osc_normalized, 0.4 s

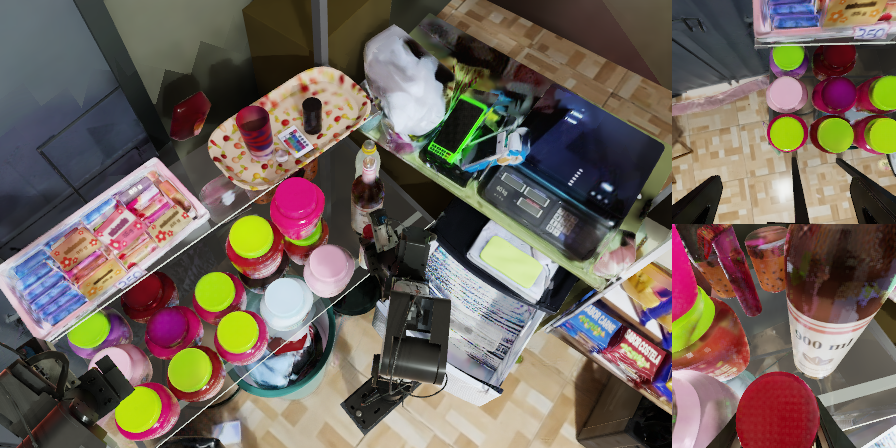R 273 -372 152, 84 -16 -52, -22 -98 -5, 40. L 276 236 407, 49 1 -87, 1 -100 -1, 92. Camera -69 16 1231, 35 -29 -89, -64 -77 0

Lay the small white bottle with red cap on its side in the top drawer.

[0.003, -0.006, 0.004, 0.003, 0.006, 0.001, 1.00, 0.000, 0.000, 0.000, 0.000, 0.000, 0.000, -1.00]
